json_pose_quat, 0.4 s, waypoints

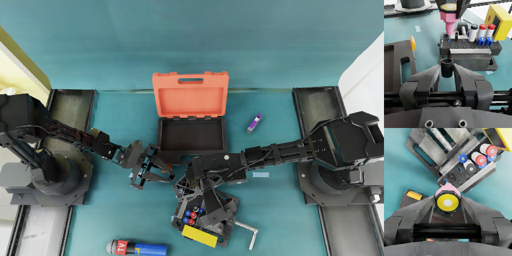R -54 -21 138, 1 -2 -100, -44 90 -2, 42. L -9 82 81, -32 -90 -30, -94 34 -1, 21. Camera -202 -7 873, 42 1 -91, 0 -100 -2
{"right": {"position": [-0.054, -0.021, 0.138], "rotation": [0.000, -0.226, 0.974, -0.010], "gripper": 0.042}, "left": {"position": [-0.009, 0.082, 0.081], "rotation": [0.483, 0.462, -0.660, 0.343], "gripper": 0.021}}

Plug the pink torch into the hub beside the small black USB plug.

{"right": {"position": [-0.052, -0.025, 0.134], "rotation": [0.003, -0.222, 0.975, -0.014], "gripper": 0.000}, "left": {"rotation": [0.483, 0.461, -0.660, 0.343], "gripper": 0.000}}
